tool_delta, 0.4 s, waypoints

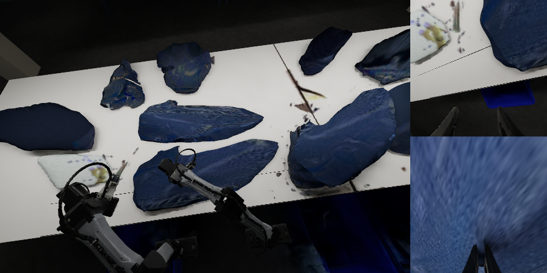R -199 912 197, -19 97 13, 67 23 -71, 9. L -447 704 59, -29 93 22, 91 34 -24, 46. Camera 967, -5 89 45, 100 6 0

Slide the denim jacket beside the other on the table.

R484486505506490516491 L500500500500500500501
